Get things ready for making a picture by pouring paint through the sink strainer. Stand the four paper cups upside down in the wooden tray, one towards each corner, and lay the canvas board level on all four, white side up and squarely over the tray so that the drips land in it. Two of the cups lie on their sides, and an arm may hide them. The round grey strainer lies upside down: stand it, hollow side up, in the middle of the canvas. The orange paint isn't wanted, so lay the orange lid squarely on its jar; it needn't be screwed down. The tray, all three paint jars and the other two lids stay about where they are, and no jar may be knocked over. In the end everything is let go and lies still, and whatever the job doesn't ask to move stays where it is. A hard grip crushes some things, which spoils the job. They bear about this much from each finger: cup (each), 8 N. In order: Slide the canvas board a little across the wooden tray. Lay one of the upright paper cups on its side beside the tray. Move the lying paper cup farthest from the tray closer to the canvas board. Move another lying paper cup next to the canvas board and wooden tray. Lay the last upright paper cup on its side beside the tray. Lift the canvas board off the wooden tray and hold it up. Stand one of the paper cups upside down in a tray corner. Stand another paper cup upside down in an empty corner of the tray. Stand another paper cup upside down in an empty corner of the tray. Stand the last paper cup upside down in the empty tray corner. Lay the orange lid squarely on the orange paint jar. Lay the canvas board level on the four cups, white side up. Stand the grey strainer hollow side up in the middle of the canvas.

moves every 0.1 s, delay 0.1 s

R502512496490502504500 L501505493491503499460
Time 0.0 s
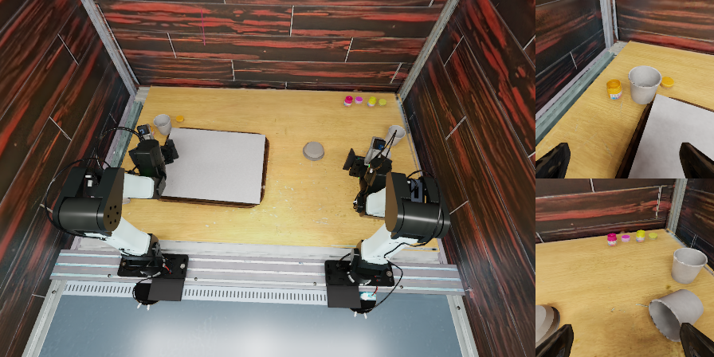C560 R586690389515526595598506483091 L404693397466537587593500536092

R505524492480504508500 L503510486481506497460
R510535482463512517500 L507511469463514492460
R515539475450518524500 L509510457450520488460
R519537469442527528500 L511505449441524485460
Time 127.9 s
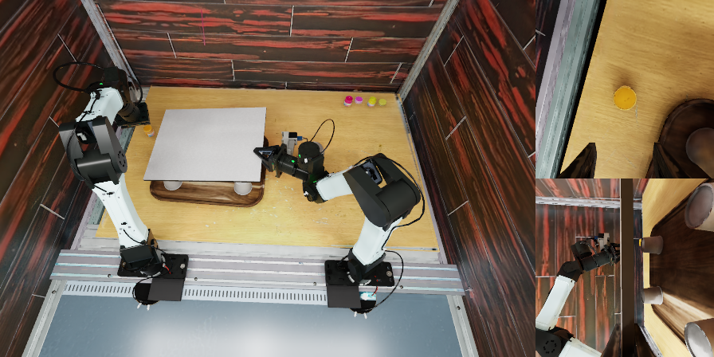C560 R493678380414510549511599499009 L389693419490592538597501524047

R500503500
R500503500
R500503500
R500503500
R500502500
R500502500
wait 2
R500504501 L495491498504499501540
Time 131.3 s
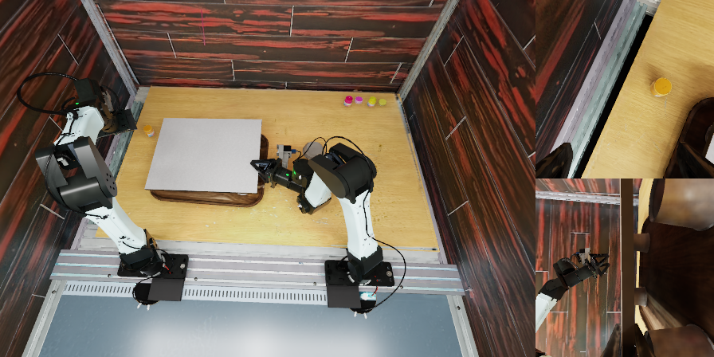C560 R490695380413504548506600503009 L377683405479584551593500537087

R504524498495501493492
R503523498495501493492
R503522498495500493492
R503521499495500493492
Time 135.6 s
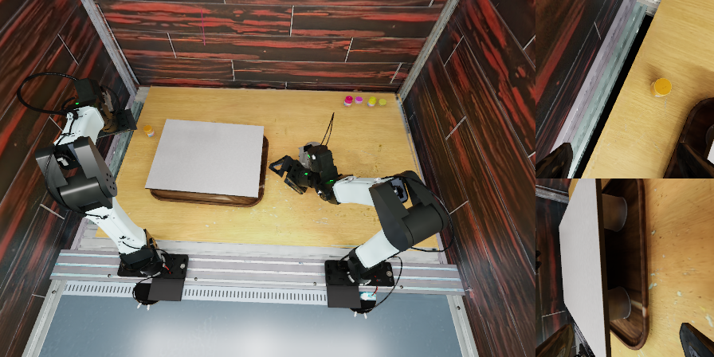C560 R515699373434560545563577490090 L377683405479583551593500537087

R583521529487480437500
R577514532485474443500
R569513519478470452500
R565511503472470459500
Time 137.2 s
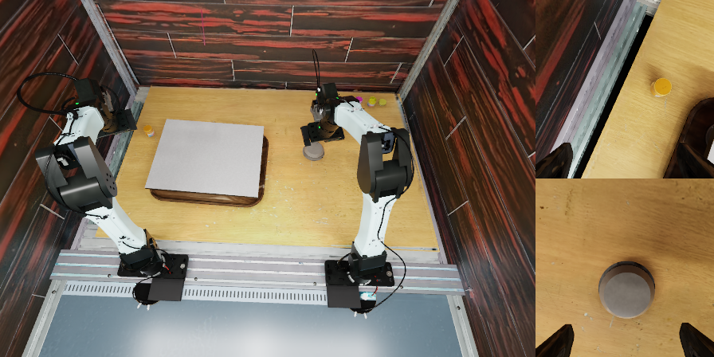C560 R547697407492595531598502522090 L377683405479583551593500537087

R500497501
hold
R499500498
R499500498
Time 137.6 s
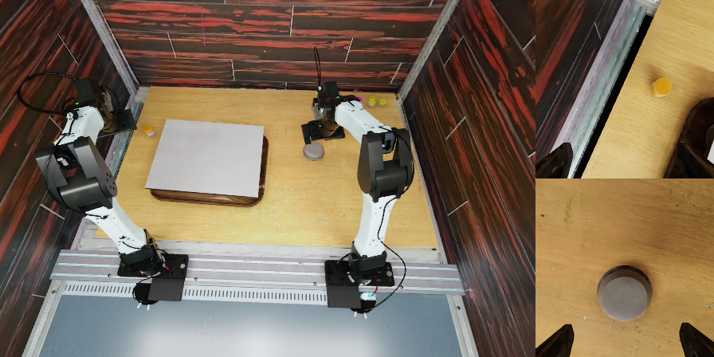C560 R547696408492594532598502521090 L377683405479583551593500537087

R499500498
R499500498
R499500498
R500500498
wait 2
R499505501501500500500
R499509504
R497521507503500500500
R496533510504500500500
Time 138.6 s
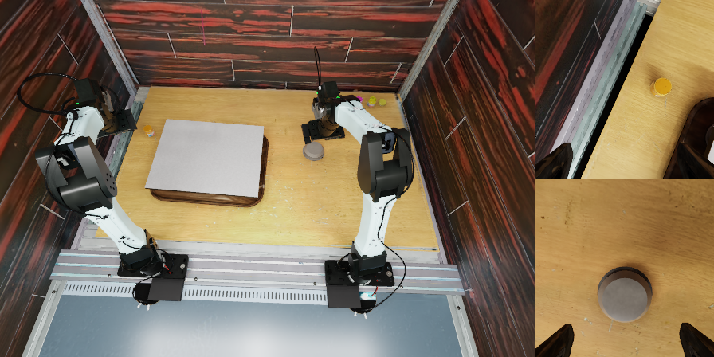C560 R547696409491594533598502520090 L377683405479584551593500537087

R496543507
R496547506
R497542507
R497536508502500500500
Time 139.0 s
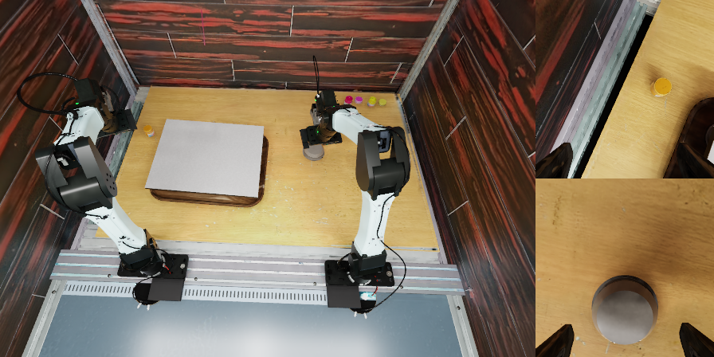C560 R547705410491593535598502520090 L377683405479584551593500537087

R499529500499500500500
R501526489496500499500
R502522488495500499500
R501519490495500499500
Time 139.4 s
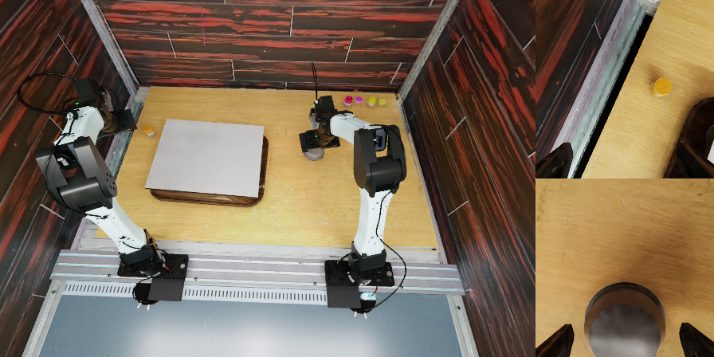C560 R547710410491593535598502520090 L377683405479584551593500537087

R500515494497500499500
R499514494497499499500
R499514494497499499500
R500514494497500499500
R500513494
R500510496
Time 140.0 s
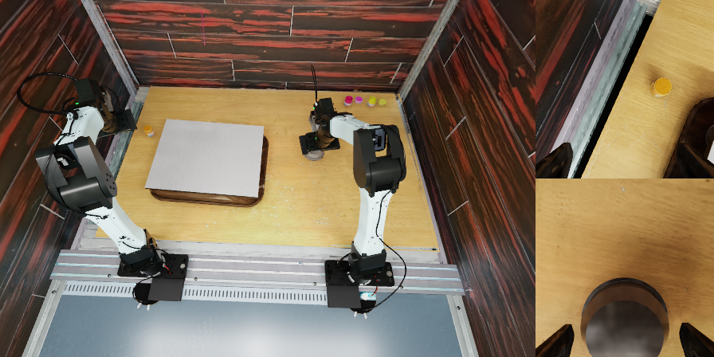C560 R547713409492594533598502520090 L377683405479584551593500537087

R499505499
hold
R499499501
hold
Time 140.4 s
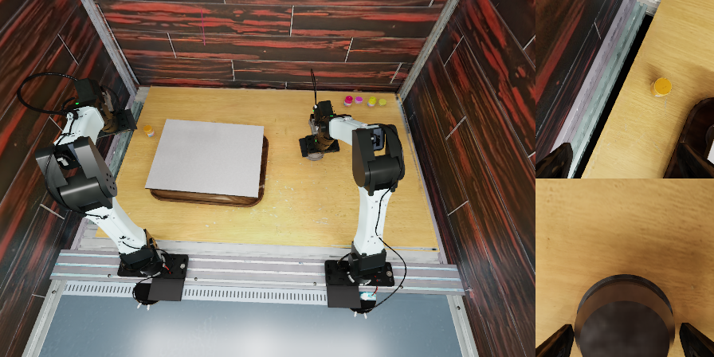C560 R547715408492595531598502519090 L377683405479584551593500537087

hold
hold
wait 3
R501499500500500500470
R500499500500500500470
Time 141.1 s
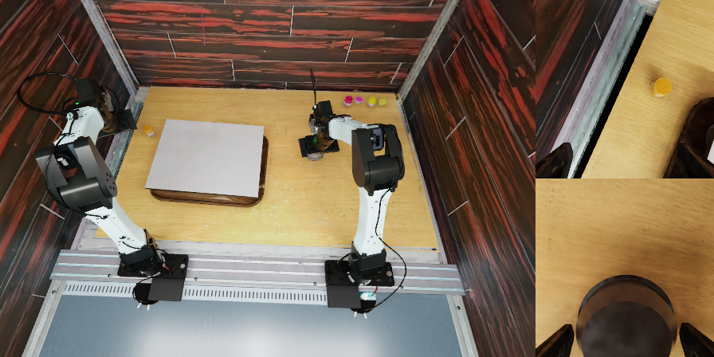C560 R547715408492595532598502520084 L377683405479584551593500537087

R500499500500500500484
R500499500500500500485
R500499500500500500485
R500499500500500500485
R498488504504503505490
R496477507508506510490
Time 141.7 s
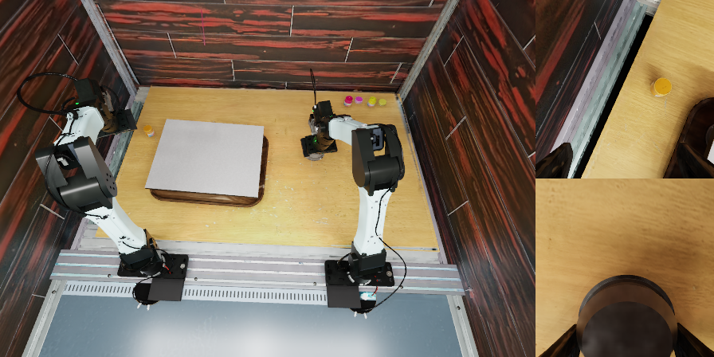C560 R547715408492595532598502519076 L377683405479584551593500537087

R489450508515514523490 L507489502507501499500
R481424509522520534490 L515478503514503498500
R468403505525520545490 L535457499528507495500
R458394502526518551490 L552439499540511492500
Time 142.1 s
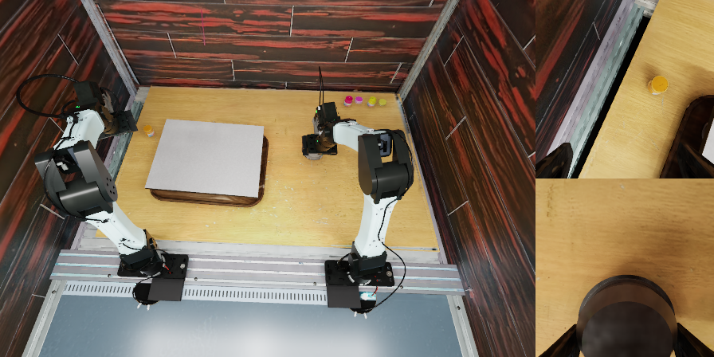C560 R546710406485591538599512510076 L378682404480582553593499537087

R449401491520512553490 L570434495545516488500
R443410481514507554490 L577433495546520485500
R439416473508500554490 L580442491542524483500
R438417468504496554490 L581450486537527482500
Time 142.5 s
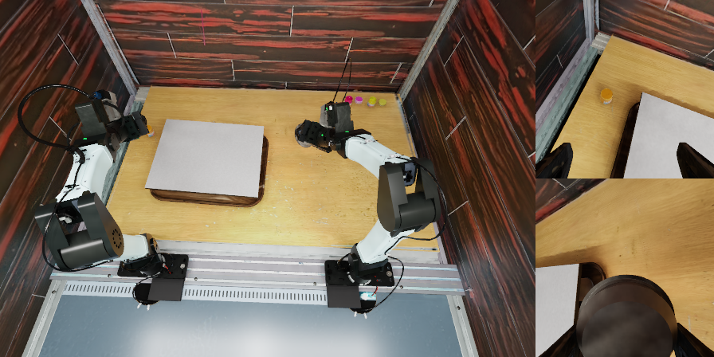C560 R533682401455564562581558498076 L399665396498554584595475518087

R441416467501491552490 L582455482533531482500
R442416465499488550490 L582456479531534482500
R443417463496483547490 L582457477528537483500
R444418461494479545490 L582458475526540484500
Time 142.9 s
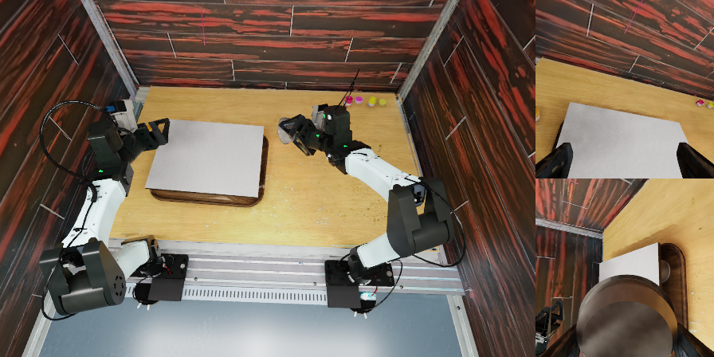C560 R516665391428538558546589499076 L424655388531524592589458481087

R446420460491476541490 L582458472525543486500
R449422458489474538490 L581460469524545488500
R456428462491473532490 L578463468521546490500
R462431468494474527490 L576468468518547492500
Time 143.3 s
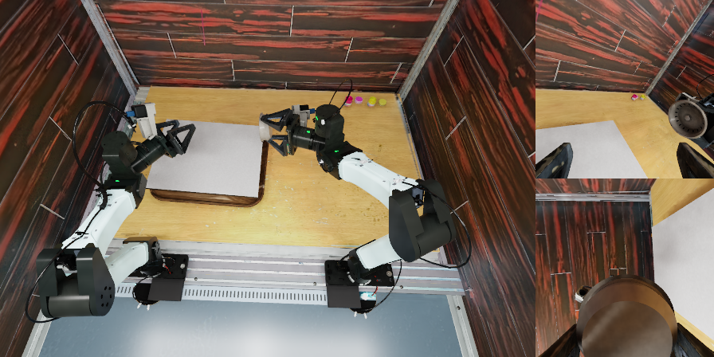C560 R498650380409514539511599490076 L449647379568499573564453440087

R473448478493481518490 L565472469518542494500
R480464483490487511490 L555472471518538496500
R489475489494492507490 L540477480509527496500
R494481494498496505490 L530484488499518498500
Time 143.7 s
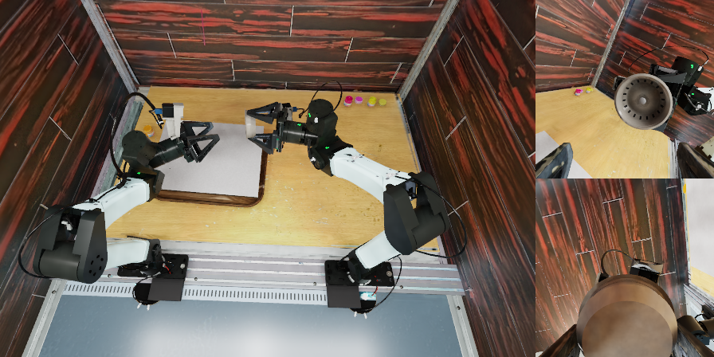C560 R489641375403502523497597478076 L469643371591488539530456415087

R498484498501497503490 L517491494496510499500
R499484498504498503490 L509497500496506500500
R499484498505498503490 L503499503497503500500
R499483498505498503490 L503499504498502500500
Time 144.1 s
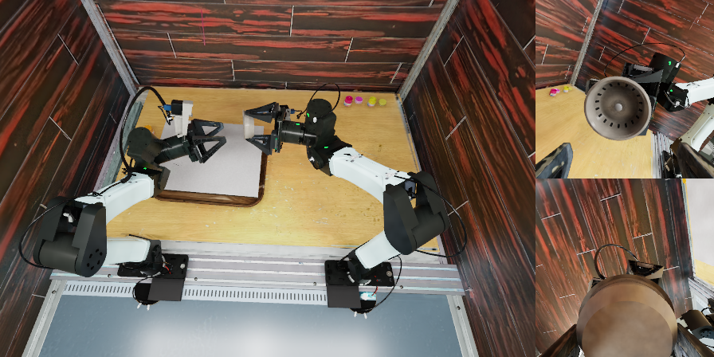C560 R488641374402502522496596473076 L474640367595487528519455413087

R499484499505498503490 L502498505
R499487499505498503490 L502499505
R500493499504499502490 L502499504
R500497500 L501500502
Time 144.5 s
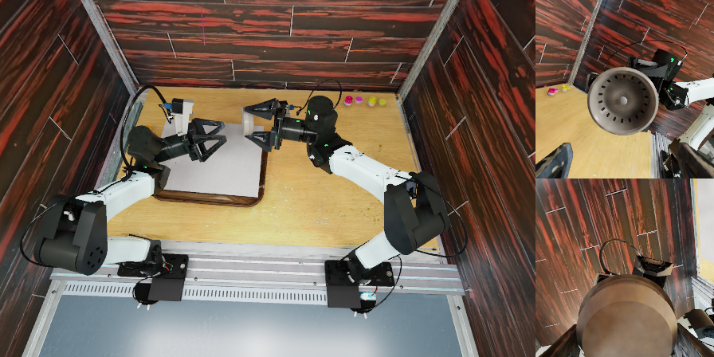C560 R488637374402499520494597476076 L475640368595487527518454413087

hold
hold
hold
hold
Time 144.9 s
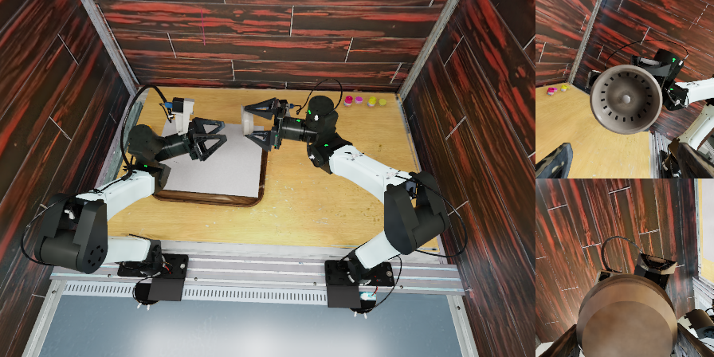C560 R488636374402498520494597478076 L475640368595487527518454413087

hold
L503501502
L506502503
L514504506499501500500
L520505508
L524505510500499499500
L524504511
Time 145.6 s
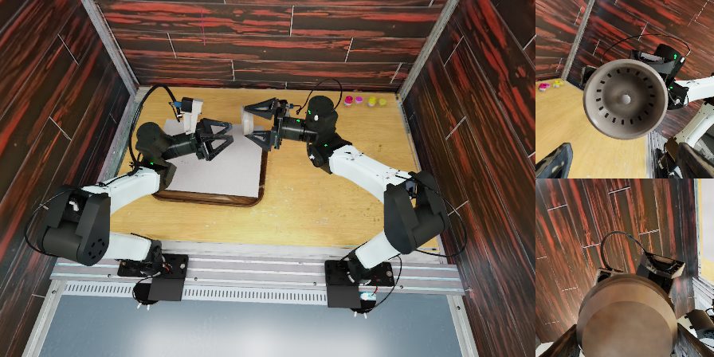C560 R488636374402498520494597478076 L480642368597488523514451414087

L520501511502497499500
L517497511503496500500
L511491511503496500500
L508488510502497500500
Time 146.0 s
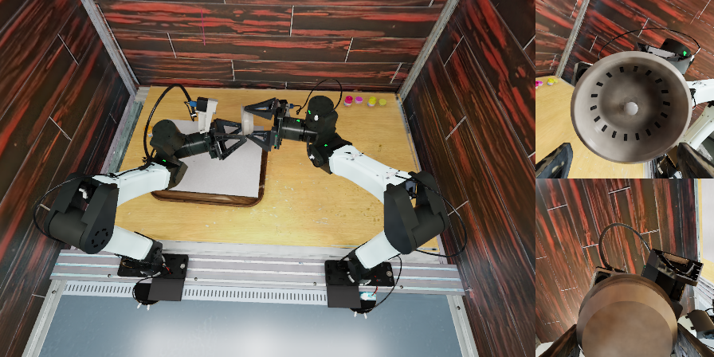C560 R488636374402498520494597478076 L488643370597488521513449415087

L504489512500497501500
L503492512498497502500
L501489510501497501500
L500485507504497499500
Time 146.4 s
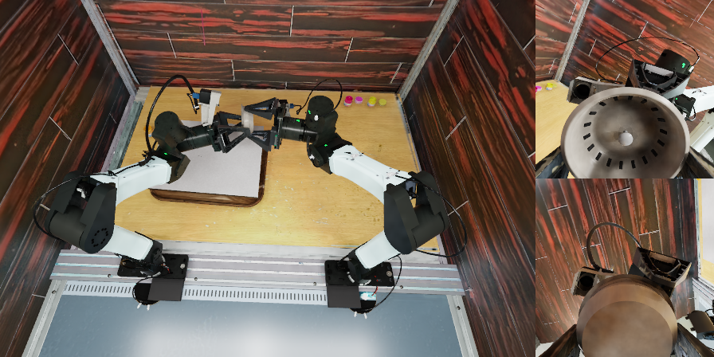C560 R488636374402498520494597478076 L490639372597488521513450414087

L499488505505497499500
L498493504504497499500
L498496503503498500500
L498497503503498500500
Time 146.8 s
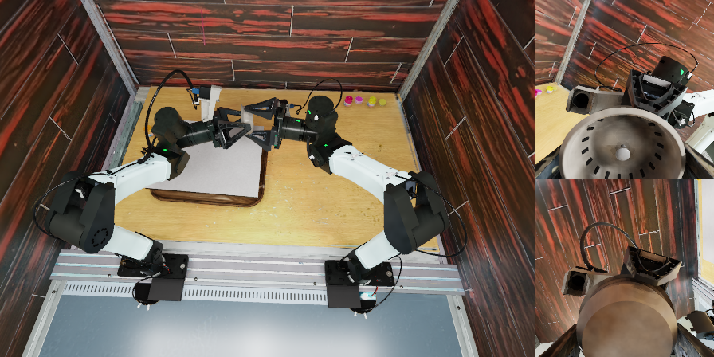C560 R488636374402498520494597478076 L491636373597488521513451414087

L499497503503498500500
L499497503503498500500
L499497502503498500500
L498498502502498500500
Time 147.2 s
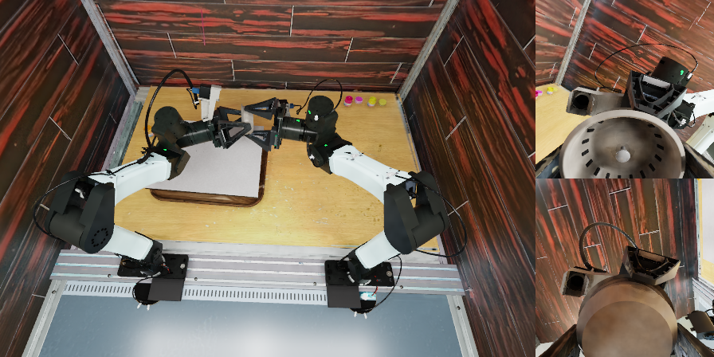C560 R488636374402498520494597478076 L491635373597488522513452413087

L499499501
hold
hold
hold
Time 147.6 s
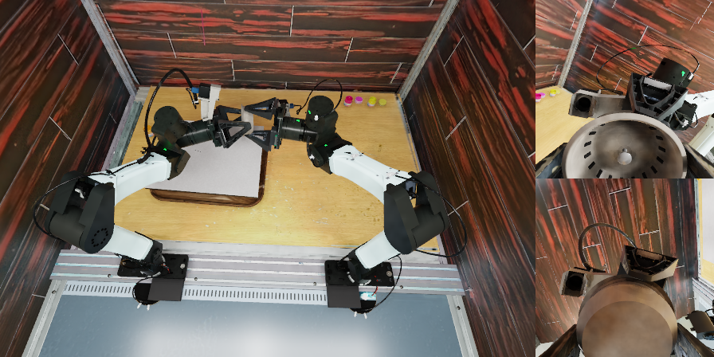C560 R488636374402498520494597478076 L490635374597487523514453413087

hold
hold
L500500499500500500472
L499500499500500500472
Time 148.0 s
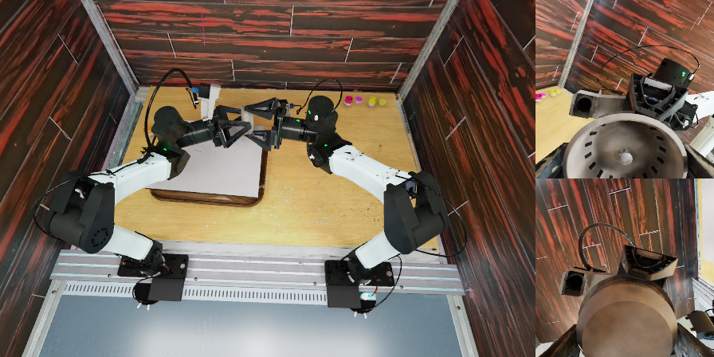C560 R488636374402498520494597478076 L490635374596487523514453413086

L499500499500500500476
L499500499500500500476
L500500499500500500476
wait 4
R500501500499500500516
R500501500499500500516
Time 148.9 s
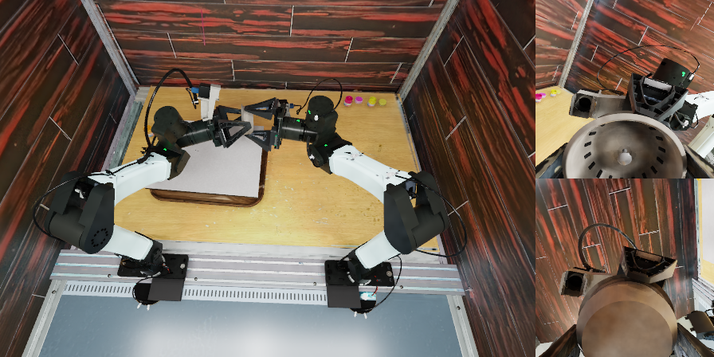C560 R488636374402498520494597478076 L490635374596487523515453413084

R500501500499500500513
hold
hold
hold
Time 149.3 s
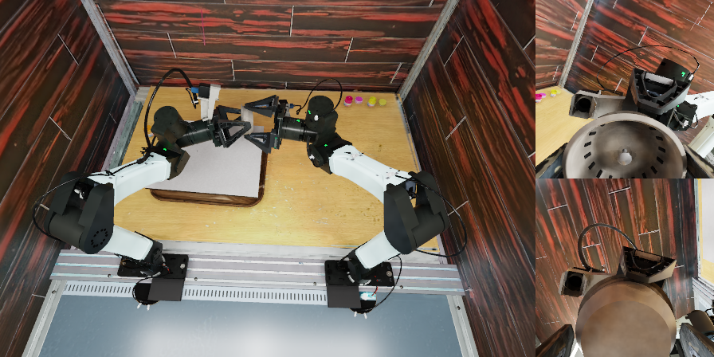C560 R488636374402498520494597478090 L490635374596487523515453413084

R504500500
R508500499
R519499496501499500500 L495512498491499507490
R531498494502498500500 L491523496481497514490
R542498490502498501500 L476545487467494529490
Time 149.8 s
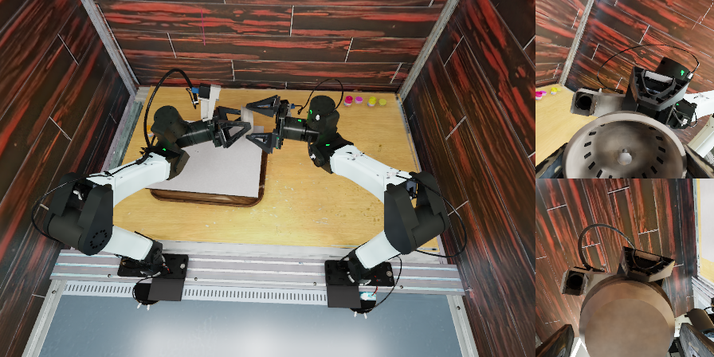C560 R489637374402498519494597477090 L490635373597489523515452414084

R546495484503497501500 L461565482456491542490
R540495479503496501500 L450579486455489551490
R534494478504495501500 L442595486454489558490
R524500487502497500500 L434601493457488564490
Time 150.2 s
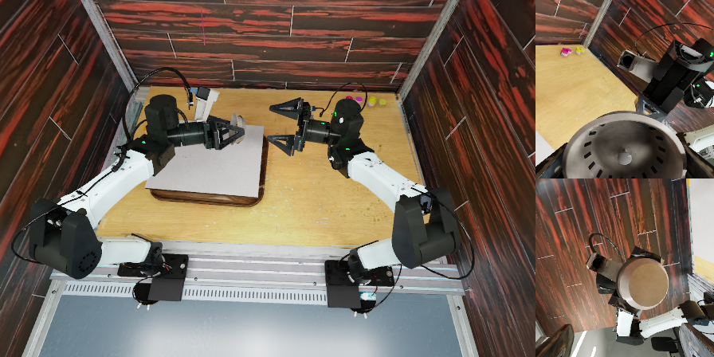C560 R504637372402498520493597478090 L482644372592524531539440431084

R519506497499500500500 L428601500462488567490
R511507500 L426596507466489568490
R506505498 L428586511471491565490
R503502497 L438572514478492555490
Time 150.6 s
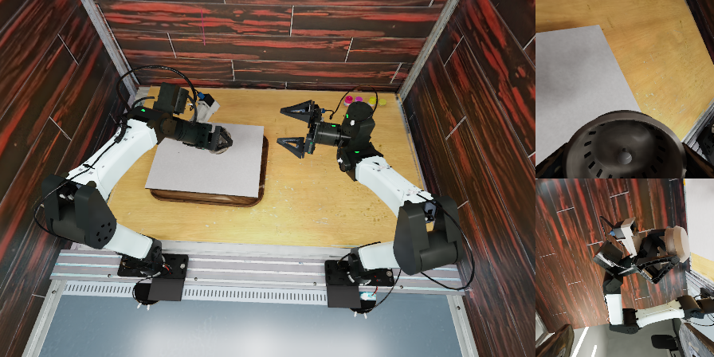C560 R510638371402498520493597477090 L466669379556578527579458455084

R502501497 L447559520485493548490
R502501497 L461548522492493536490
R502501498 L474540524497494526490
R502500498 L488522519501496514490
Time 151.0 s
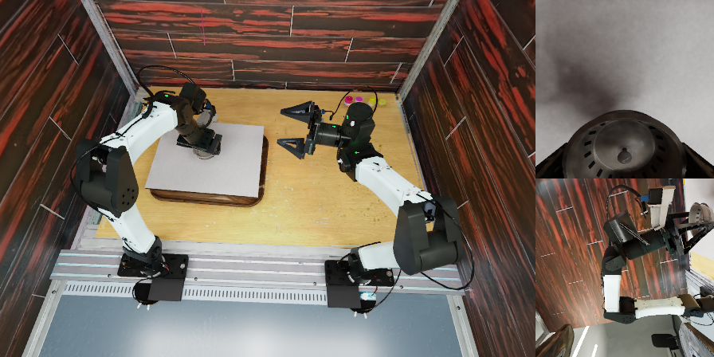C560 R510638371402498519493597476090 L452688386514597518594493465084

R502498498 L498507519505498505490
R501497498 L504501516506499499490
R501497499 L507504513505499497490
L507509511504499497490
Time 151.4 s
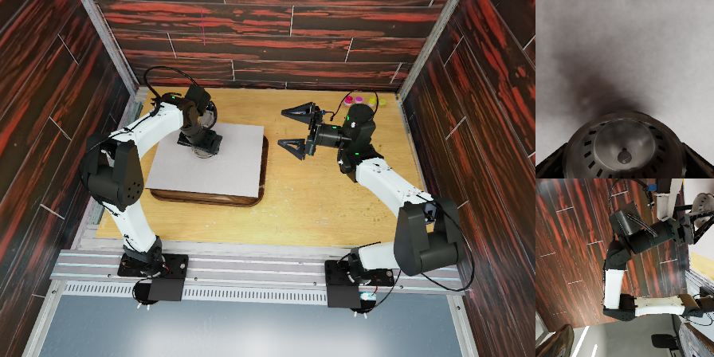C560 R510638370402498520493597477090 L450691391507597523594501466084

L506514509503499497490
L504516501499500499490
L502516494496500499490
L501514493495499500490
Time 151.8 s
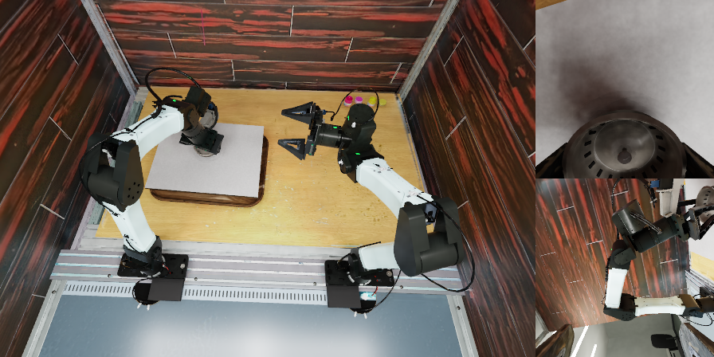C560 R510638370402498520493597477090 L451693394508596527594501467084

L501512493495499500490
L502510495496499500514
L502509495496500499507
L502509495496500499506
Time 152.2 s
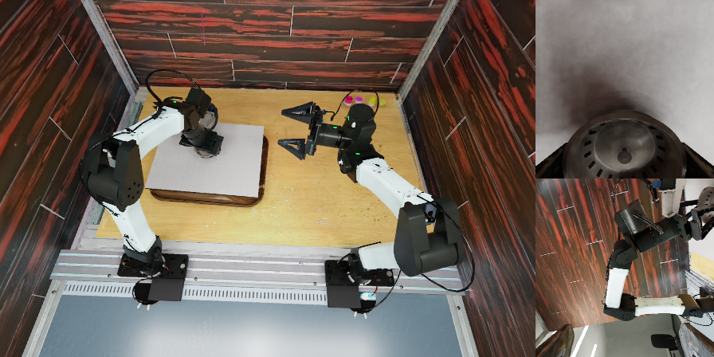C560 R510638370402498520493597477090 L451694393508596527594501467087

L502509495496499500500
L501509495496499500500
L501508496496499500500
L500503494496500500500
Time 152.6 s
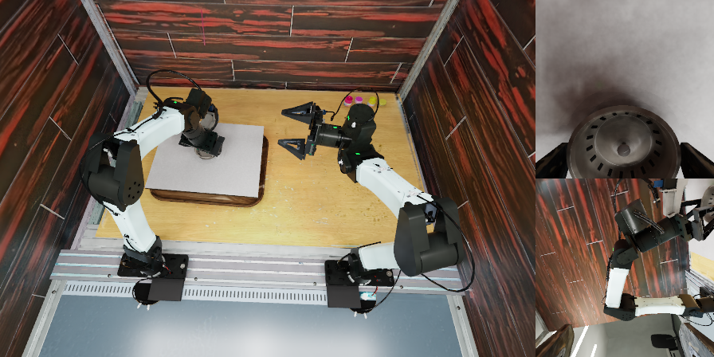C560 R510638370402498520493597477090 L451695393508596526594501467090

L500496493496500500500
L498482489495500500500
L497470487495500501500
L495459481499500500500
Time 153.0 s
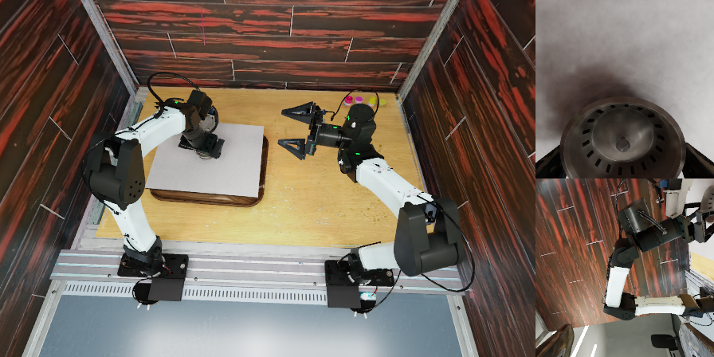C560 R510638370402498520493597477090 L450695390506598521594501467090

L493455473502500499500
L489455462503500498500
L487459457503500498500
L487470457499500499500
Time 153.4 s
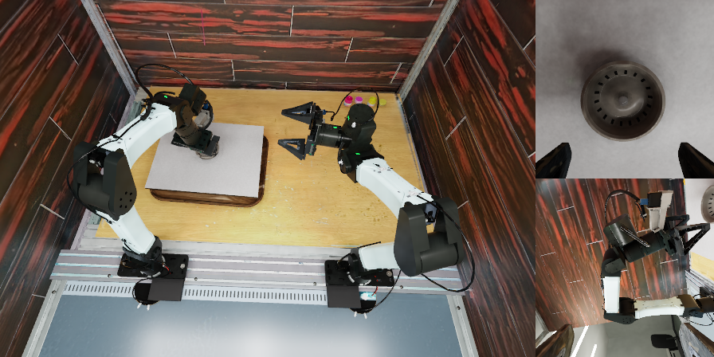C560 R510638370402498520493597477090 L448685385507597522594501467090

L488478459496500500500
L494484479497500500500
L499488495500500499500
L501490502
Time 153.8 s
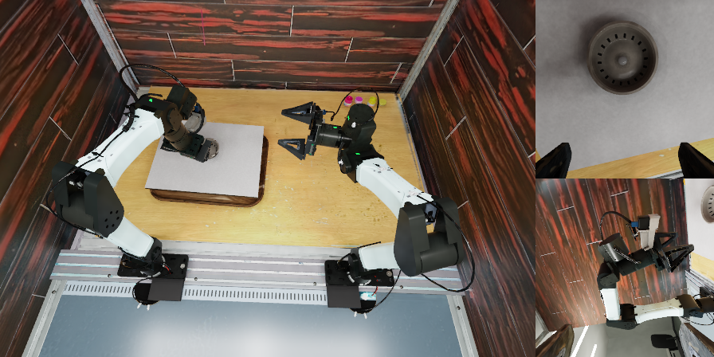C560 R510638370402498520493597477090 L445678375507597522594501467090

L502490504503500499500
L502490504
L502490504
L501490504
L501490504
L501492503
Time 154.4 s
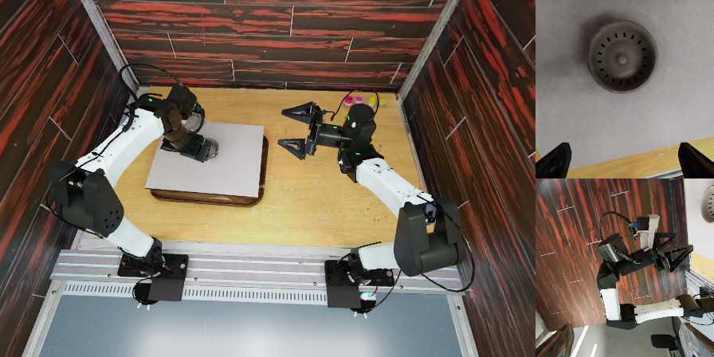C560 R510638370402498520493597477090 L445677375507597522594501467090

L501494501
L500497499
L500498499
L500498499
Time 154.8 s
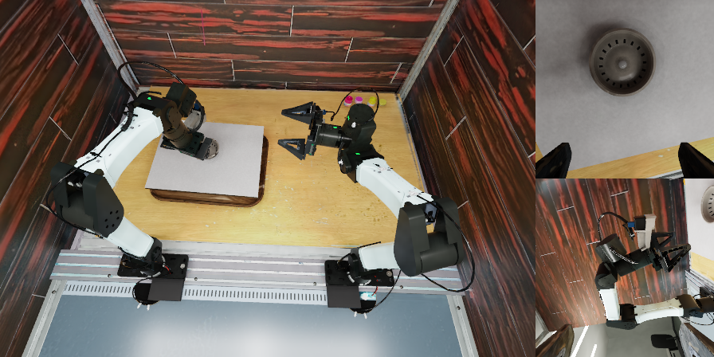C560 R511638370402498520493597477090 L445676376508597524594501467090

L500498499
hold
hold
hold
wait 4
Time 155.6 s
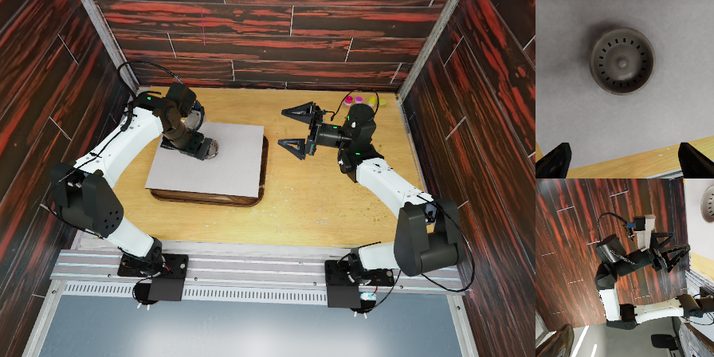C560 R510638370402498520493597477090 L445676376508597524594501467090

hold
hold
hold
hold
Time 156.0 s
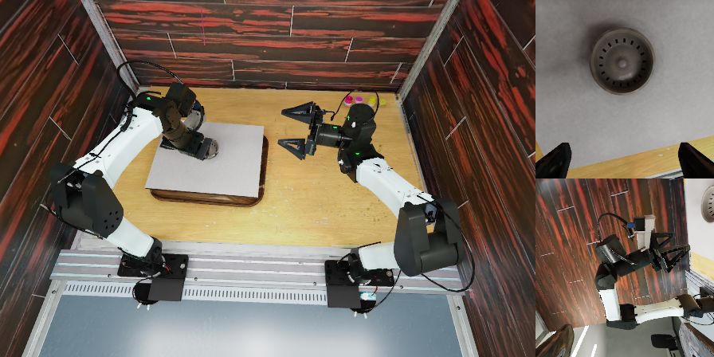C560 R510638370402498520493597477090 L445675376508597524594501467090

hold
hold
hold
hold
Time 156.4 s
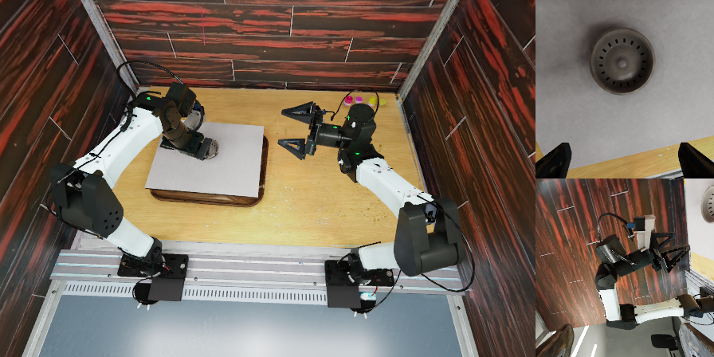C560 R510638370402498520493597477090 L445675376508597524594501467090

done
